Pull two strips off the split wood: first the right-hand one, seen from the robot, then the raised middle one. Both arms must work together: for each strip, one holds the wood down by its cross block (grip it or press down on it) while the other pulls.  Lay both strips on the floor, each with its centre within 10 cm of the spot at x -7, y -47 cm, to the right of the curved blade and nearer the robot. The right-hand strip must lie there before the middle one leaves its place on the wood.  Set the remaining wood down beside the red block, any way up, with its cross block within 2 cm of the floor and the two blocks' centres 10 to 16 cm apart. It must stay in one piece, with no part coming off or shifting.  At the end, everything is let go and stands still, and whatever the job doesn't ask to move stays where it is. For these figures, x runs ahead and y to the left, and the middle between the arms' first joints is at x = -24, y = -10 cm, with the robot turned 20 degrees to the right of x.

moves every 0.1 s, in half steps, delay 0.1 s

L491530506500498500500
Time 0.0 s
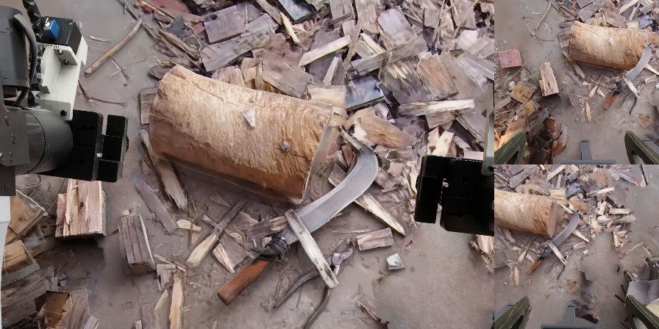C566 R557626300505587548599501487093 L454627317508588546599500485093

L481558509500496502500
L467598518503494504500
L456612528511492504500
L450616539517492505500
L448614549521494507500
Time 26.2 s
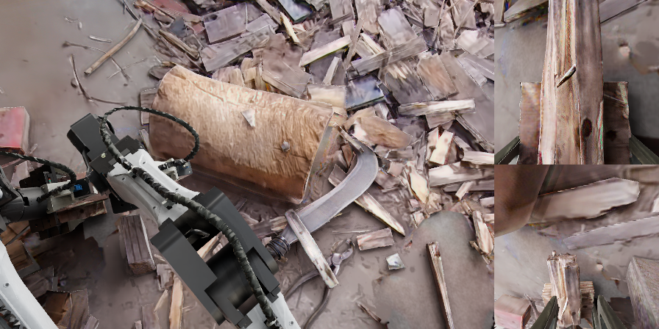C566 R444725341484595526525529408040 L416739342541582540526531409089

R491480495 L511512504
R491482495 L509512505
R491482495 L511512504
R491484495 L511512504
R495488497 L511512502
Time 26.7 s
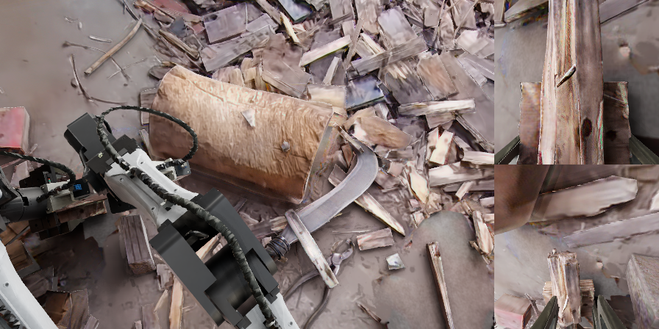C566 R443724341484595526525529408040 L416739342542582540526531409089

R500490500 L511512504
R501490504 L511512504
R501490504 L511512502
R499490504 L511512502
R499490504 L511512502
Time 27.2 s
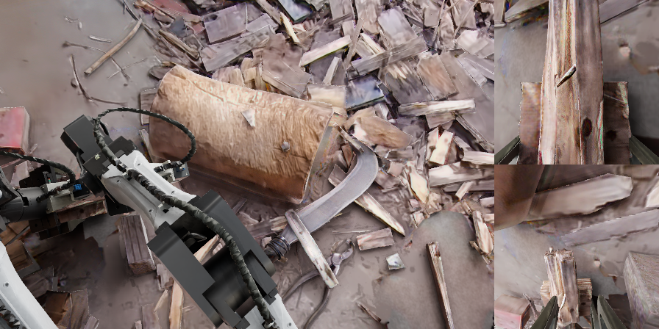C566 R443724340485596525524528407040 L416739342542582540527531409089

R499490504 L511512502
R499490504 L511512504
R499492504 L511512502
R499492504 L511512502
R499492504 L511512502
R499492504 L511512502
R499492504 L511512502
R498492502 L511512502
R498492502 L511512502
R498494502 L511512502
L511512502
L511512502
L511512502
L511512504
R499512504 L509510503
R496522511502498498500 L507510503
R494530515 L507510503
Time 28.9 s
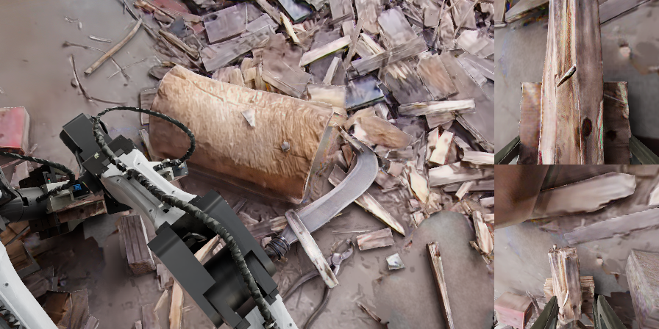C566 R443723341484595527524530408040 L416739342542581540527531409089

R495544517 L505510503500502500490
R505560505497498492500 L505510503
R513578496492498489500 L502508502500500502490
R517578493492498489500 L500508502
R513566494494498491500 L500508502
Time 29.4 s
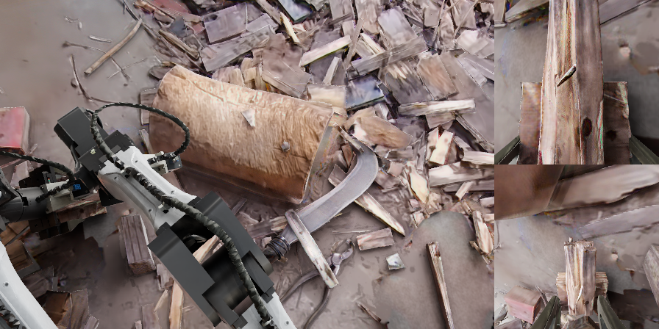C566 R439722345482594530523534409040 L416739342542581540527531409089

R513560496494498491500 L502508502
R512560498495498493500 L502508502
R512562498495498493500 L500508502
R516568497494498491500 L502508502
R516568497494498491500 L500508502
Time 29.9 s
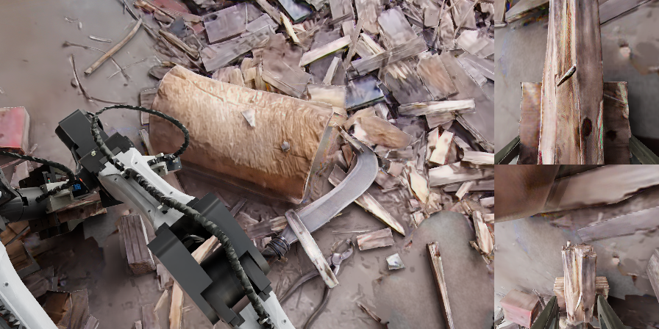C566 R439724345482594530523533409040 L416739342542581540527531409089

R514564500495498493500 L502508502
R516558497495498493500 L502508502
R515554495495498493500 L502508502
R515550495495498493500 L500508502
R513550496495498493500 L502508502
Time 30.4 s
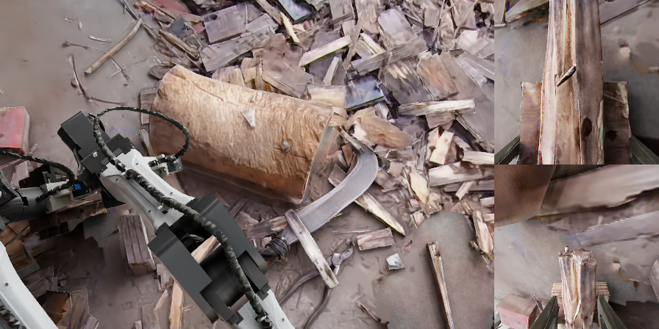C566 R439727346483594530524533409040 L416739342542581540527531409089

R513550494495498493500 L502508502
R515552493495498493500 L500508502
R517548491493498493500 L500508502
R513532494495498495500 L502508502
R506512499 L502508502
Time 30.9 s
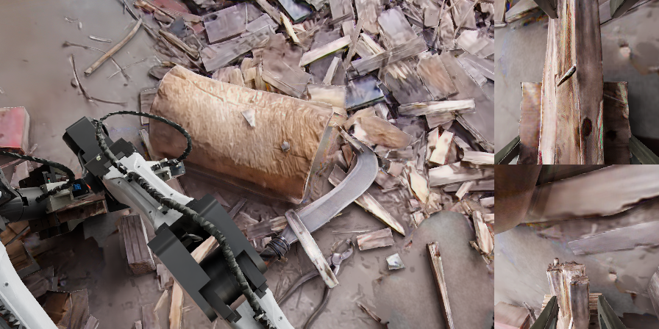C566 R441733345485595527525530408040 L416739342542581540527531409089

R498494500 L500508502
R496494501 L500508502
R498494500 L502508502
R498494500 L502508502
R498496500 L502508502
R498496500 L500508502
R498496500 L500508502
L502508502
L500508502
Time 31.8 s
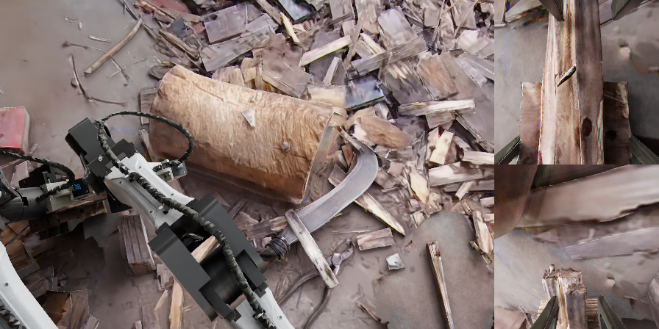C566 R441733345485595527526530408040 L416739342542581540527531409089

L502508502
R500498500500500500493 L502508502
R500498500500500500493 L502508502
R500498500500500500486 L502508502
R498498500500500500486 L500508502
R498498500500500500486 L500508502
R498498500500500500487 L502508502
